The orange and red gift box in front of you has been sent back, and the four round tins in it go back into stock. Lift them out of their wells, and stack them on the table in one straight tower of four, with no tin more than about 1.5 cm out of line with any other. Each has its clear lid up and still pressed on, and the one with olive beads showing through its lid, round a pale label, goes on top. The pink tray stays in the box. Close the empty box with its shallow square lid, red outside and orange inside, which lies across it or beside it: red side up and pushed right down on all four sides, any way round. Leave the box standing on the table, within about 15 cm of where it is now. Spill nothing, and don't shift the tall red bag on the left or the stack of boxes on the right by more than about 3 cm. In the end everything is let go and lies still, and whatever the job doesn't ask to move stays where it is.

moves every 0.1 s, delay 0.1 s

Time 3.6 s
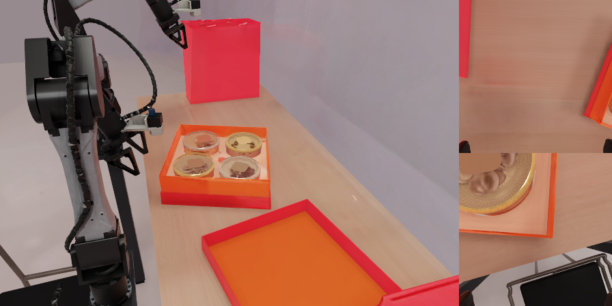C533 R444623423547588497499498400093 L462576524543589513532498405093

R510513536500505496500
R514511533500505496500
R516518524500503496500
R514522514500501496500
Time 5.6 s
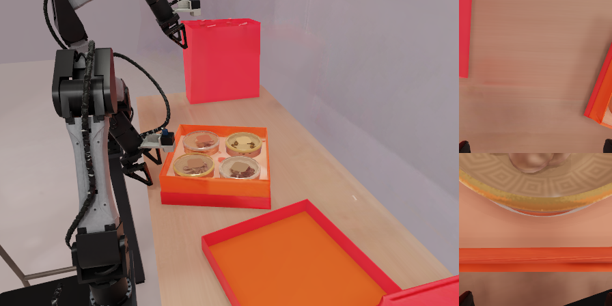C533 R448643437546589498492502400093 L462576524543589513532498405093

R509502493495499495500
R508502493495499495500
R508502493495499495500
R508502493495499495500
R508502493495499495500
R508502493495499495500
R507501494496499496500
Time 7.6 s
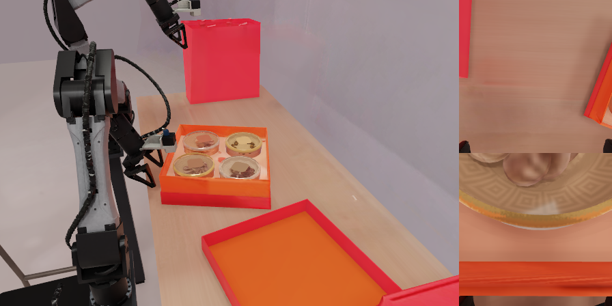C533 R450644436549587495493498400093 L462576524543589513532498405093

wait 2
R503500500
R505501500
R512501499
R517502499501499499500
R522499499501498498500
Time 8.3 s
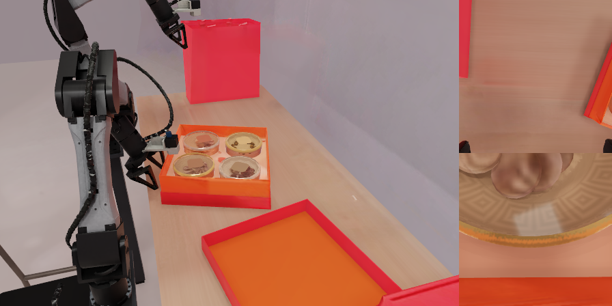C533 R454646433550586491493494400093 L462576524543589513532498405093

R525494500502496496500
R530489498502495494500
R539487495502494492500
R544486496502492492500
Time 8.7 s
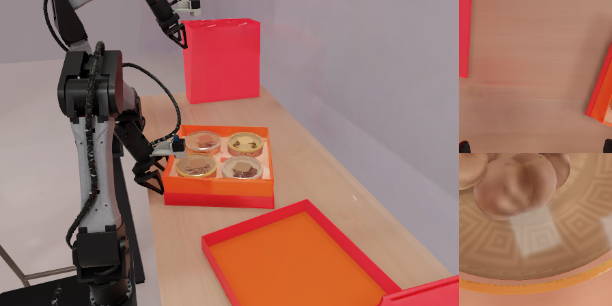C533 R459647431550586492498492400093 L462576524543589513532498405093

R546485498504491492500
R547484502505489492500
R547484506507488493500
R546484510508487494500
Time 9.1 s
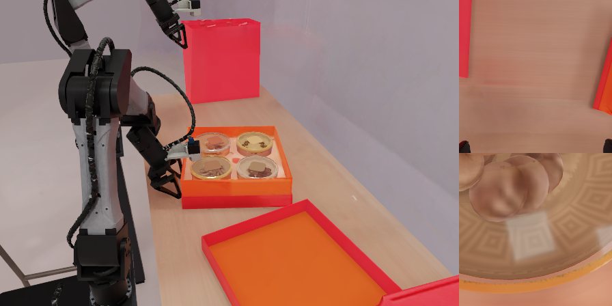C533 R472647426552585496509490401093 L462576524543589513532498405093

R545483514509486494500
R543482518510486494500
R538482522511486495500
R531482525512488495500
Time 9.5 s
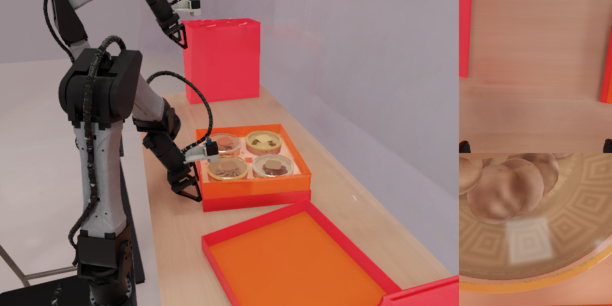C533 R482646423552585501519489402093 L462576524543589513532498405093

R526482527512489495500
R522482527512490496500
R520481528513491496500
R518481528513493496500
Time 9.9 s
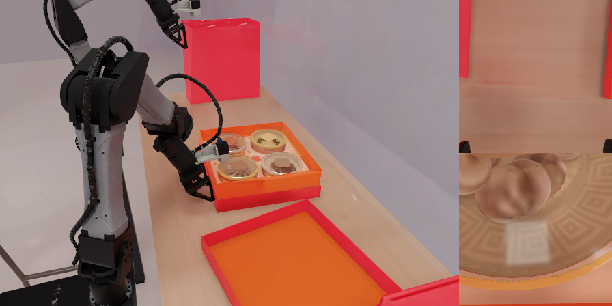C533 R487646424552585505526489404093 L462576524543589513532498405093

R517480528514493496500
R513481527514495497500
R514481527514495497500
R514480527514495497500
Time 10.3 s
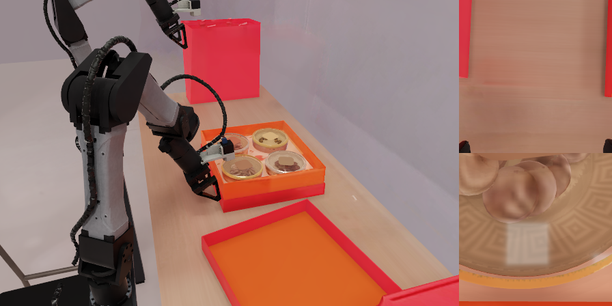C533 R490646424552585507531489405093 L462576524543589513532498405093

R515480527514495497500
R513481527514496497500
R510481527514497496500
R508481526514498496500
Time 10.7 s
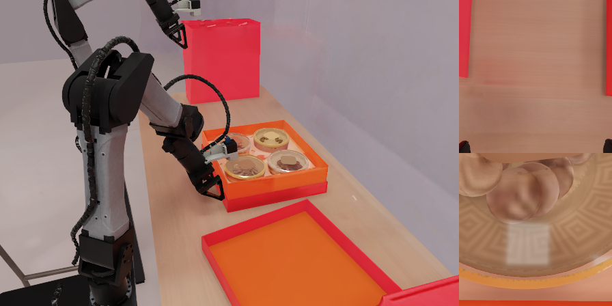C533 R492646424551585508533489406093 L462576524543589513532498405093

R508481526514498496500
R508481526514498496500
R508481526514498496500
R508481526514499497500
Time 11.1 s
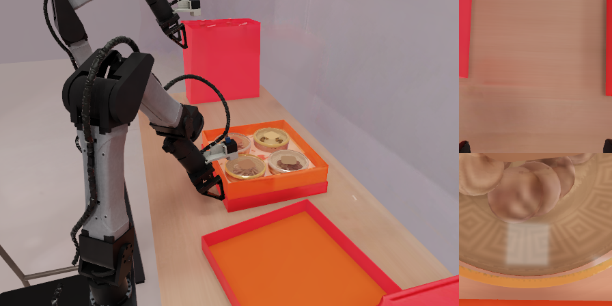C533 R492646424551585508533489406093 L462576524543589513532498405093

R508481526514499497500
R507481526514499497500
R507481526514499497500
R508481526514499497500
R508481526514499497500
R507481526514499497500
R507481526514499497500
R508481526514499497500
R508481526514499497500
R508481526514499497500
R507481526514499497500
R507481526514499497500
R507481526514499496500
R507482526514499496500
R507482526514499496500
R507482525514499496500
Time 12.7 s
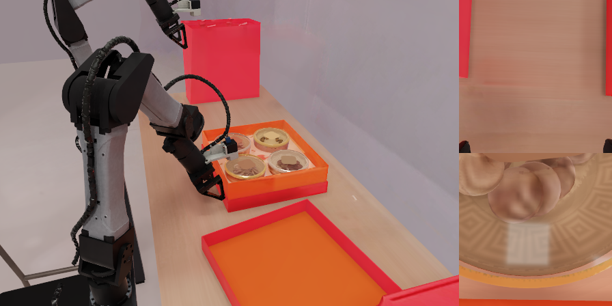C533 R492646425551585509533490406093 L462576524543589513532498405093

R507482525514499496500
R507482524513499496500
R507482524513499497500
R504483521512500498500
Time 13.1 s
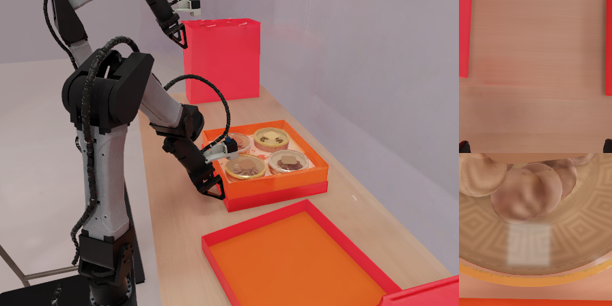C533 R492645425551585510533491406093 L462576524543589513532498405093

R501483517511501499500
R495480510510502502500
R489478502508504505500
R484467498506504506500
R481460496504503506500
R483454500504498505500
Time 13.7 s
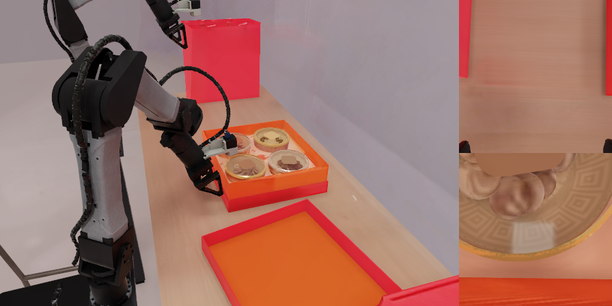C533 R490636422550586510530494405093 L462576524543589513532498405093

R483451504504493504500
R485457506503485504500
R488463506501478504500
R490468507501473504500
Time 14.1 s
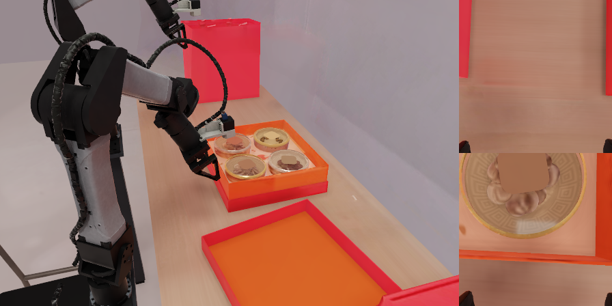C533 R487624422546587516542495409093 L462576524543589513532498405093

R492468509501471504500
R495469513502470503500
R496470516503468503500
R500476520503467503500
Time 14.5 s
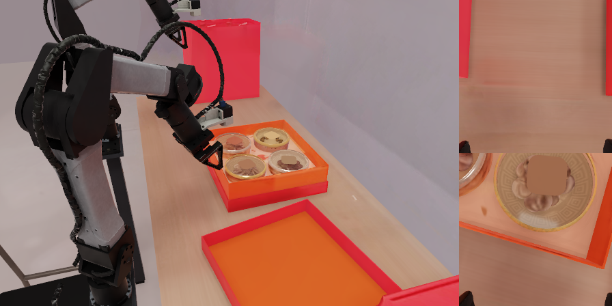C533 R488618422538589525563494423093 L462576524543589513532498405093

R504481523504467503500
R508485528504467502500
R510490532504466502500
R510494534504466502500
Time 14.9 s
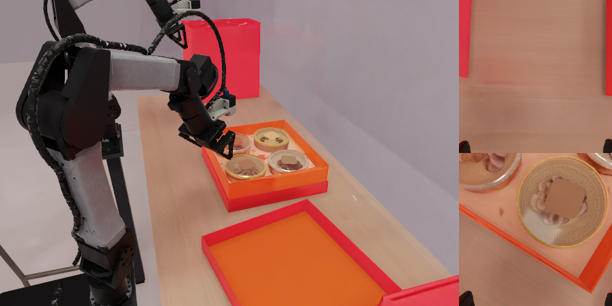C533 R493615425529590532582495443093 L462576524543589513532498405093

R511494534504466503500
R511492534505465502500
R511491534506465502500
R509492532505465503500
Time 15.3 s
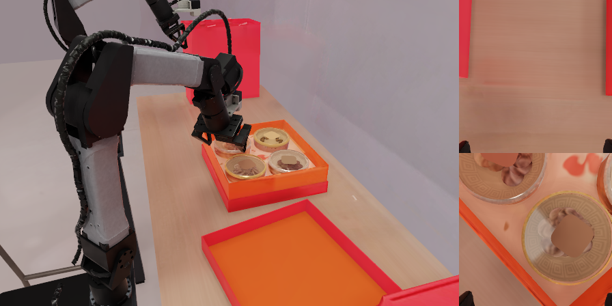C533 R499615431517591538595495468093 L462576524543589513532498405093

R508493530505466503500
R507494530504466504500
R506495527504466504500
R506496527504466504500
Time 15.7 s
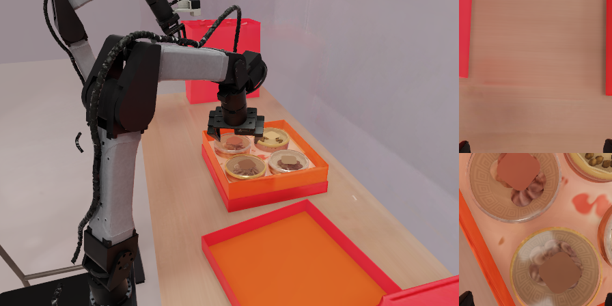C533 R506614437505591541600496497093 L462576524543589513532498405093

R504498525504467505500
R497498519504475505500
R492502517504481505500
R488504516503485506500
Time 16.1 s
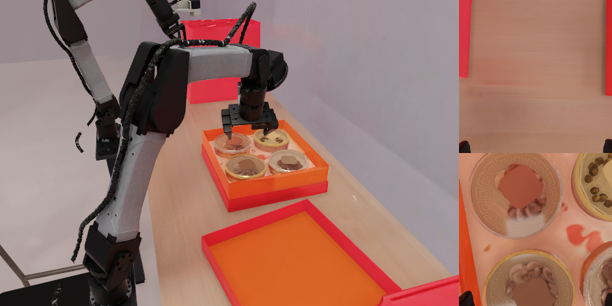C533 R509615441496592540599497517093 L462576524543589513532498405093

R491504519504488505500
R492505520504490505500
R490504516504493505500
R491502516505495505500
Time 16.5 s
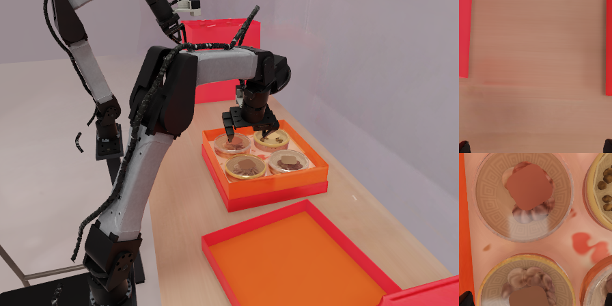C533 R510618443492592538597498525093 L462576524543589513532498405093

R490501517506496505500
R490502519506496504500
R490504520506496504500
R490503520506496504500
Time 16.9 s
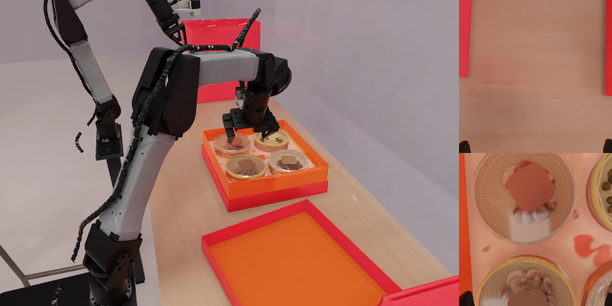C533 R510619443491592538597499525093 L462576524543589513532498405093

R489502519506496504500
R489500517505497504500
R490499517506497504500
R490499516505497504500
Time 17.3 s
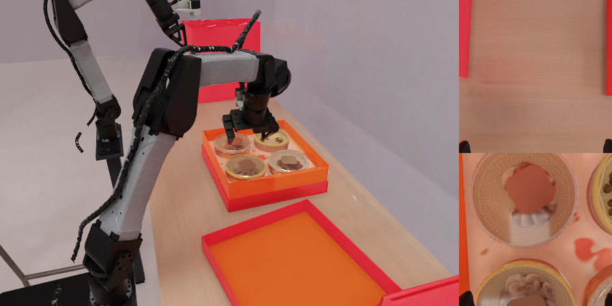C533 R510620444491592538597499526093 L462576524543589513532498405093

R490499516505497504500
R490499516505497504500
R490499516506497504500
R490498516506497504500
R491498514505497503500
R493498512504498503500
R494498511504498503500
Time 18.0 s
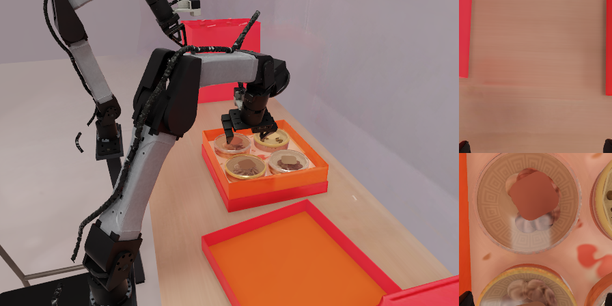C533 R509620445490591539596499527093 L462576524543589513532498405093

R494498511504498503500
R493498511504498503500
R494498511504498503500
R494497510504498503500
R493497510504498503500
R493498510504498503500
R493498510504498503500
R493498510504498503500
R493498510504498503500
R493498510504498503500
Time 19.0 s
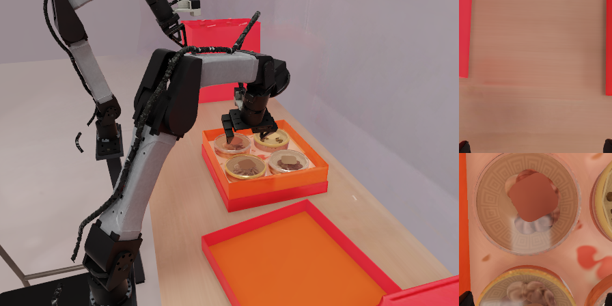C533 R508620446488591540596500527093 L462576524543589513532498405093

R495498509503499502500
R497498507
R499498504
R500498502
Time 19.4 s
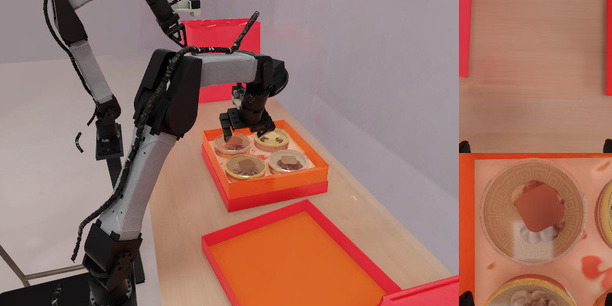C533 R507620447487590541596501529093 L462576524543589513532498405093

R501498501
R501498501
R500505502
R499512502
R497526503
R494535501
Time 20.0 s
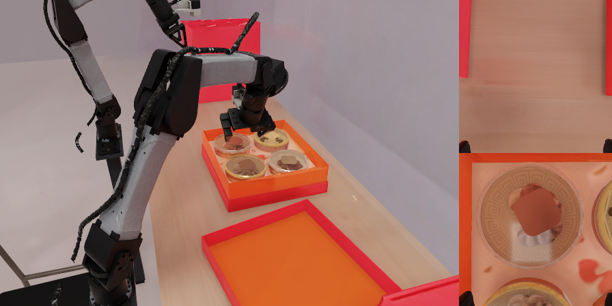C533 R507624448486590541596501529093 L462576524543589513532498405093

R495530502
R498523505
R500519507502501499500
R499521505
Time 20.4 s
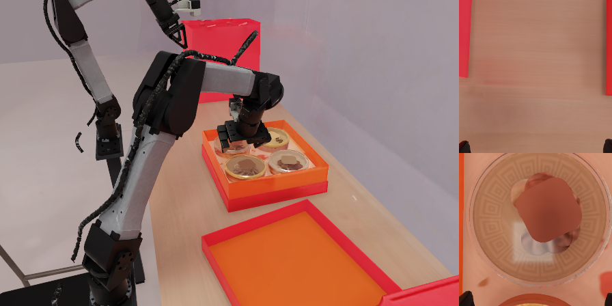C533 R506631449487590542595500530093 L462576524543589513532498405093

R498519503
R497516504
R497512505
R496511505
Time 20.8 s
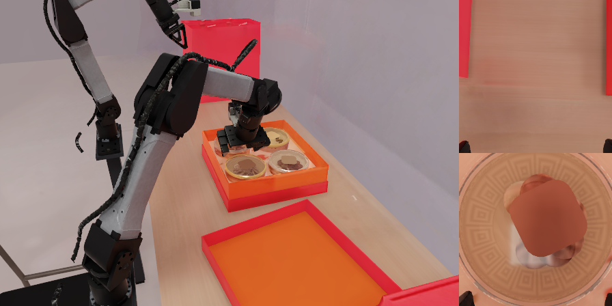C533 R505634451487589543595499531093 L462576524543589513532498405093

R496510505
R497510505
R498509506
R500505504
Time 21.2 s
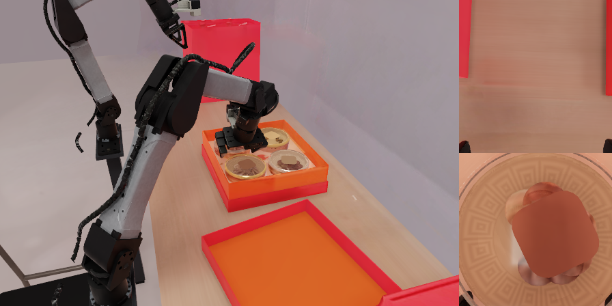C533 R503637453485590542595501531093 L462576524543589513532498405093

R502502503
R503499502
R503499501
R503499501
R503499501
R502499501
R502499501
R502500501
R502500501
R502499501
R503500501
R502500500
R502499501
R502500500
R502500500
R502500500
R502500500
R502500500
R502500500
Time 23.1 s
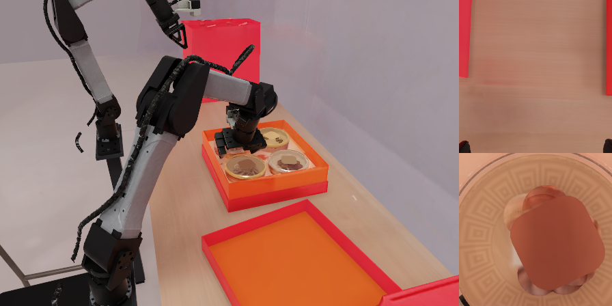C533 R503637453486589542595501530093 L462576524543589513532498405093

hold
R502500500
hold
hold
hold
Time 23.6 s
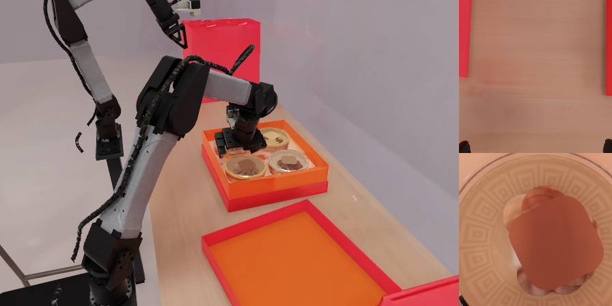C533 R503637453486589542596501530093 L462576524543589513532498405093

R502500500500501499467
R502500500500500499467
R501500500500500499478
R501500500500500500478
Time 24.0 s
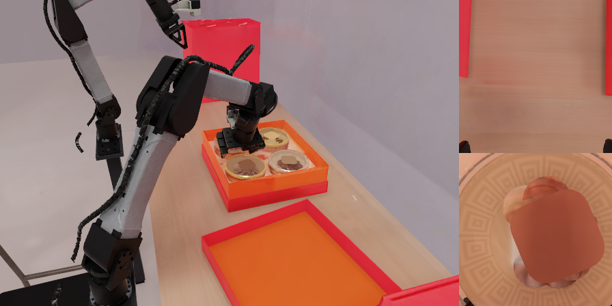C533 R504637453486590542596501529083 L462576524543589513532498405093

R501500500500500500478
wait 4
R501500498
R502500496
R502500494
R503500492
R501500493500500500514
R501500493500500500510
R501500493500500500509
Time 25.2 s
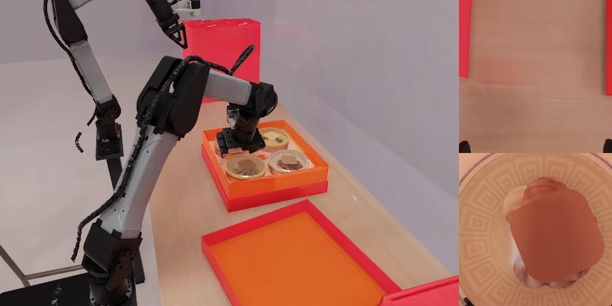C533 R504637453486590542596501529092 L462576524543589513532498405093

R501499493
R500500493
R500500493
R500499493500500500468
R501499493500500500468
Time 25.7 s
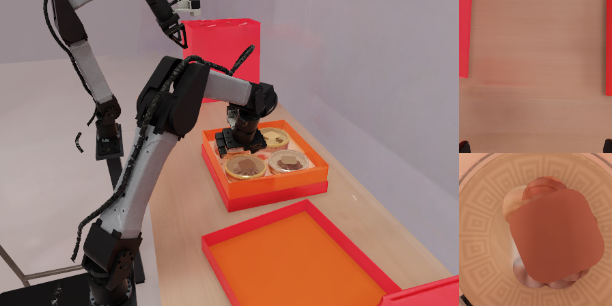C533 R504638453486589542596501529083 L462576524543589513532498405093

R501499493500500500478
R501499493500500500478
R501499493500500500478
R501499493
R500499493
